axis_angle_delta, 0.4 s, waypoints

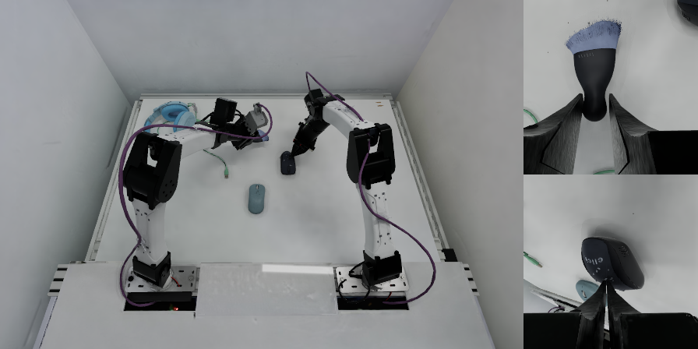R 426 -96 46, -3 44 -90, -39 -83 -39, 0. L 480 61 70, 47 -60 -65, -87 -44 -22, 25. Camera -110 13 856, 49 0 -87, 0 -100 0

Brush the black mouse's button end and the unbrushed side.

right position: -0.8 -1.1 -2.7; rotation: -0.91 0.41 0.02 5.5
left position: 1.6 -2.5 -1.0; rotation: -0.10 0.28 -0.95 5.1; gripper: 0.0
